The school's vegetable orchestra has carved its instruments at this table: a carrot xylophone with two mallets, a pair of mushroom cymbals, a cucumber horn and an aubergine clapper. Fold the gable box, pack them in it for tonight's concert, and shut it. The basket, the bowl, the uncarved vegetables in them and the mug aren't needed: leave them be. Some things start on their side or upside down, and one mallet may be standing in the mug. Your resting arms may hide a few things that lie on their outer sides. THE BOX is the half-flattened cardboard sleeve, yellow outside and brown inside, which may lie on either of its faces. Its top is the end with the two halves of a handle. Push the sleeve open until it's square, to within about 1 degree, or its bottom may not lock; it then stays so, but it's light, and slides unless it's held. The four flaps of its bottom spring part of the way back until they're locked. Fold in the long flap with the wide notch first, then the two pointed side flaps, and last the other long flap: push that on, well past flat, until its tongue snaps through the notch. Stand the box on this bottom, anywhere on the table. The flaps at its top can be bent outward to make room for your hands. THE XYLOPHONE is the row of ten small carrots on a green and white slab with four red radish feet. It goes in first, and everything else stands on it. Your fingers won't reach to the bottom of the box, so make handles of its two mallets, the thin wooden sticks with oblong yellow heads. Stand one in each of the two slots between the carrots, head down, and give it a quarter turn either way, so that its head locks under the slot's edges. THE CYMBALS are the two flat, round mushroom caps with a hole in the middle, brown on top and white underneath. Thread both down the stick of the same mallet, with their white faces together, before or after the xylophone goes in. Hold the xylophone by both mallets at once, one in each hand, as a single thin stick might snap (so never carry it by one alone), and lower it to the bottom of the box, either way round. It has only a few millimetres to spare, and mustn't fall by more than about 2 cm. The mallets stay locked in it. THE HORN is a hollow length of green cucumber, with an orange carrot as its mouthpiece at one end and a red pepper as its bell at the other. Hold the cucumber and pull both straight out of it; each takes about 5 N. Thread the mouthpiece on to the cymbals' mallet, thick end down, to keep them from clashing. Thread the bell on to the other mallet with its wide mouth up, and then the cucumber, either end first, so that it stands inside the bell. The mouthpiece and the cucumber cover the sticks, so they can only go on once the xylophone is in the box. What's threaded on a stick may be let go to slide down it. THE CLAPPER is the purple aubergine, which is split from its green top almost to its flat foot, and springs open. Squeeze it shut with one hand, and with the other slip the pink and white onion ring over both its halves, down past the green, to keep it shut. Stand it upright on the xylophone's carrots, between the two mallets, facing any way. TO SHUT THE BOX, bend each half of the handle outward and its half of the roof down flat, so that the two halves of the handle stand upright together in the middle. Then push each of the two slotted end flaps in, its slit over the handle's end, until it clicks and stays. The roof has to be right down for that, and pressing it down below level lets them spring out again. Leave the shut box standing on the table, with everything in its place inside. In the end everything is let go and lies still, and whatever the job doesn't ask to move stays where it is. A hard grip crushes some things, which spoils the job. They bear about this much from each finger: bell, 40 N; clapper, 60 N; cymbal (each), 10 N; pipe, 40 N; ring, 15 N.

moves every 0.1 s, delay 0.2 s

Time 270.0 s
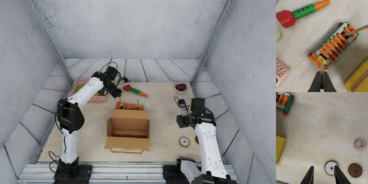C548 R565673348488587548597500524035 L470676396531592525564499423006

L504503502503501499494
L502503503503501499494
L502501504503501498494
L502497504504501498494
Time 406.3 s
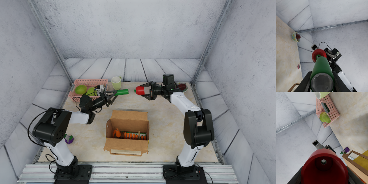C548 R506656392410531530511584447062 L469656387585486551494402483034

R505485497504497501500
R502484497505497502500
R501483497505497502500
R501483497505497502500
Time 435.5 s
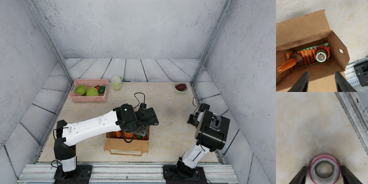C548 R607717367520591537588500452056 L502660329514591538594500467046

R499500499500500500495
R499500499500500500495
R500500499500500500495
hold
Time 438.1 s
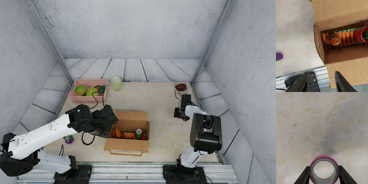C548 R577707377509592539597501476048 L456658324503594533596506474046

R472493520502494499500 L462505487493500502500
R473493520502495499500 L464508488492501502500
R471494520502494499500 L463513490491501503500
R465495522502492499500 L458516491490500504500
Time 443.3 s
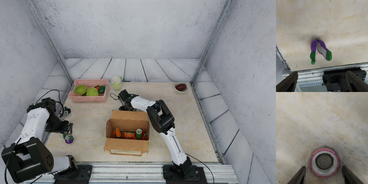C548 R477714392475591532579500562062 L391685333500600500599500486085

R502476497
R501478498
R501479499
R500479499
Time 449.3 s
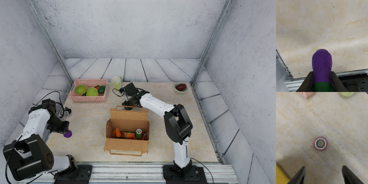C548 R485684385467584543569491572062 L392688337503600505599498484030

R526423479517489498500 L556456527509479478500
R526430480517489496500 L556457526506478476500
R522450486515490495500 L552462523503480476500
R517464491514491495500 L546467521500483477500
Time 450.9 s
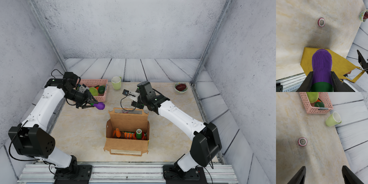C548 R495657380454560566532442575062 L442656365560578516572438532030

R503473505510501503500 L539488523494497481500
R504477503508501503500 L541488523492497481500
R505479501506502502500 L542487524491498480500
R505480501506502502500 L538487521493498482500
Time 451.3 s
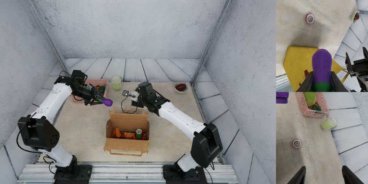C548 R494655382453555569531437572062 L452656371570570512561432541030

R504483501505502502500 L540488521491499481500
R503488501504501502500 L542487521488500480500
R501495501 L537486519491501482500
L538487518489501483500
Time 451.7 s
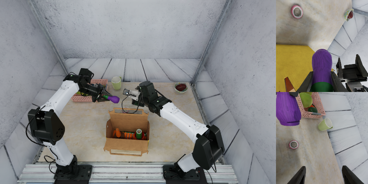C548 R495650382453551572533434568062 L462656378580560506549430551030

R500502500 L535487515489502484500
R500503500 L535485516489502484500
R500503500 L527488510492502487500
R500503500 L523489506493502488500
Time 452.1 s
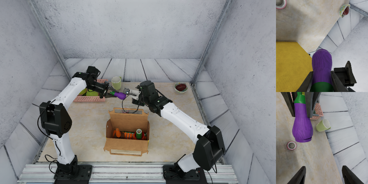C548 R496649383453550573533434567062 L472655384586550500541430559030

R500502500 L521488505494503489500
L522488507495503490500
L521490506495503491500
L518492503495503492500
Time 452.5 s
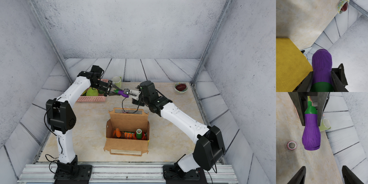C548 R496649383453550573533434567062 L476655387590544496536432564030

L517491502495503492500
L516491503496503492500
L516491502496503492500
L515492501497503493500
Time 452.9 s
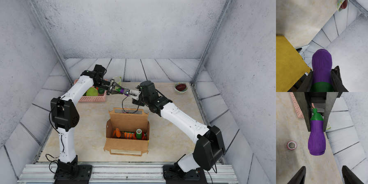C548 R496649383453550573533434567062 L479654389591541493534435567030

L512492500498503494500
L510492500499503495500
L508492499500503495500
L508494497499503495500
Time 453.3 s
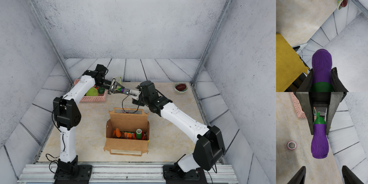C548 R496649383453550573533434567062 L481654390592538492533435569030

L507495496499502496500
L507495496499502496500
L506496497499502497500
L504498498500502497500
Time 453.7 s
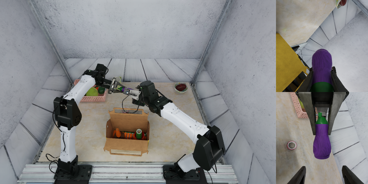C548 R496649383453550573533434567062 L482653390593537491533435569030

L502499499
hold
L500502501
L500503501
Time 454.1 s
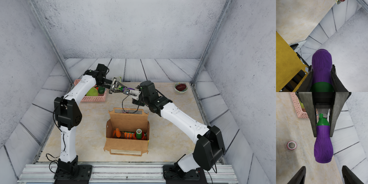C548 R496649383453550573533434567062 L483652389593534489532434568030

L500503500
L500503500
L500502500
hold
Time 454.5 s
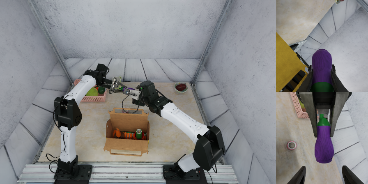C548 R496649383453550573533434567062 L483652389593534489532434568030

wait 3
R494506507
R489510513499500499500
R485511517
R485504516501501500500
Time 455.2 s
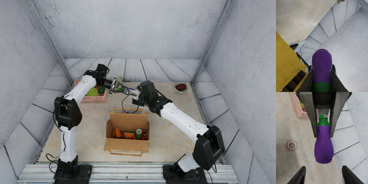C548 R495652384454552572532435568062 L483652389593534489532434568030

R488491511504500502500
R491487511505500503500
R491488511504500503500 L500498499
R491490512504500503500 L500498499
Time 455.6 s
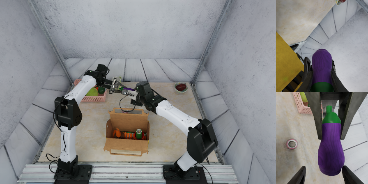C548 R493657388456555571532435569062 L483653389593534489532434568030

R491492511504500503500 L500498499
R492491509504500503500 L500498499
R491490509504500503500 L500498499
R491491510503500502500 L500498499
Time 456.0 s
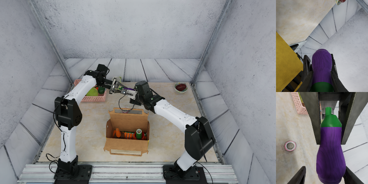C548 R492658390456554572532435569062 L483653389593534489532434568030

R492490509503500502500 L500498499
R493488506503499503495
R495487504503499503495
R495487503503499503493
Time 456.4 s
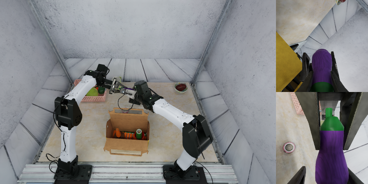C548 R491659391456554572532435569060 L483653389593534489532434568030

R495487504503500502495
R495488503503500502500
R496490502503499502500
R498495501
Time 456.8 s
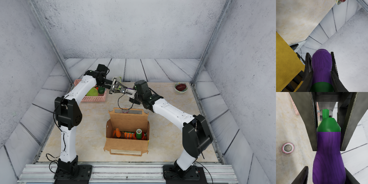C548 R490657392456553573533434568053 L483653389593534489532435568030

R499498500
R498499499500500500495
R499499499500500500495
R500500500500500500490
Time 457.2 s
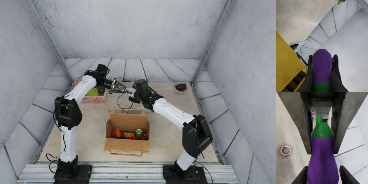C548 R490656393455551573533433567051 L483653389593534489532435568030

R500500500500500500490
R500500500500500500490
R500499500500500500490
R500499501500500500495
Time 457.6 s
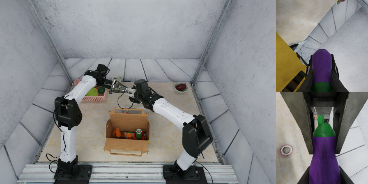C548 R490656392455551573533434567041 L483653389593534489532434568030

R500499501500500500495
R500499500500500500495
R500499500500500500505
hold
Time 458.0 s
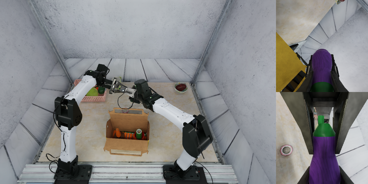C548 R490656392455551573533434567041 L483653389593534489532434568030

hold
L499500499499499501520
L499500500499499501520
L499500500500499501513
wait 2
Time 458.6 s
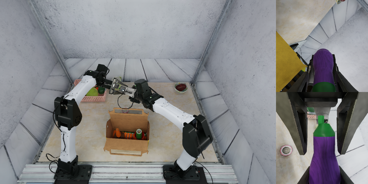C548 R490656392455551573533434567041 L483652389593534489532435569049

L500501502
L476494505
L453486508
L443481500505500501500
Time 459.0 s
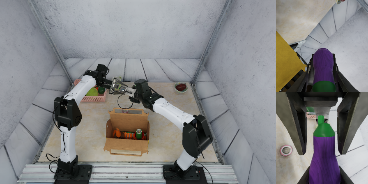C548 R490656392455551573533434567041 L483652388593534488532435569049

L441491490506501501500
R519501503500505500500 L459504466507506502500
R538502505500509500500 L473500453514509502500
R554502506500512500500 L483493449522512503500
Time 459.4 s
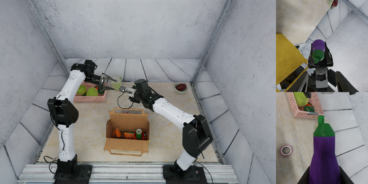C548 R490656393455551573533434567041 L464645389593536495531429564049

R563499505501514501500 L485487456528512503500
R562492504502514501500 L490493468529513504495
R560492503502514501500 L493504476526513505495
R559495503502514501500 L496510482525514506492
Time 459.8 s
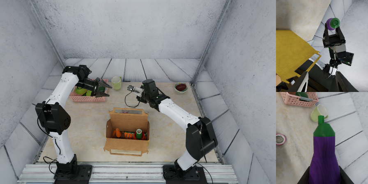C548 R508658396466553578541434563041 L461640373592539493538418542048

R559500502501514501500 L498511483525515506495
R540500500501509500500 L499508483525515506494
R520498498501505501500 L500506481525516506500
R505497496 L500505481525516506494
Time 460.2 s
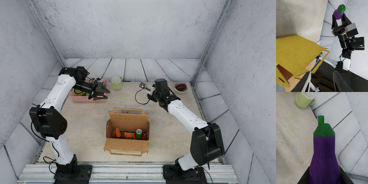C548 R527658399478553582551434556041 L460642368589545492546413516039

R501497494 L500506481525516506495
R501497494 L500507482524516505493
R501497494 L500507483525517505500
R501496496 L499507485525517505494
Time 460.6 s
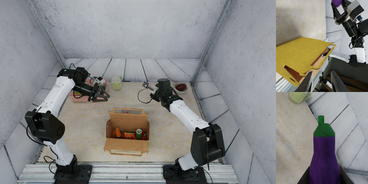C548 R529658399480553583551434555041 L461641361586551490550414489030

R500497498 L499507485525517505500
L500506485525517505494
L500506486525518505500
L500506487526518505494
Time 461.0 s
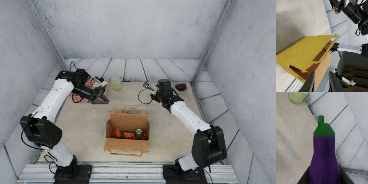C548 R529657398479552583552434554041 L461642354582556489549421462023

L500507488525518505500
L500507487525518505494
L500506488525518504495
L500506488525519504494
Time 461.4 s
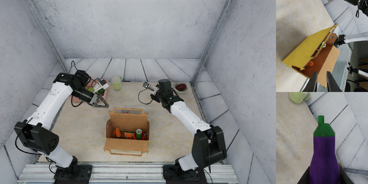C548 R529657398479551583552434554041 L462642348578562489543435438015

L500506489525519504500
L500506489524519505500
L500507489524519505500
L501506490524519505500
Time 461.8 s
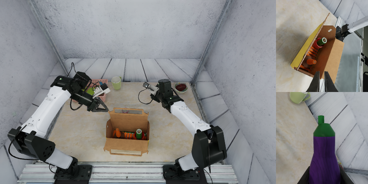C548 R529657398479551583552434554041 L462642342575566490531452418010

L502506491524519504500
L508506501524519504495
L513506509524519504495
L522506523524519504495
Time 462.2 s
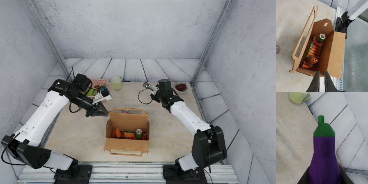C548 R529657398479551583552434554041 L463642337571570492516473405005

L528505533524518504500
L522504532518513503500
L513506525512507503500
L504505516507503502505
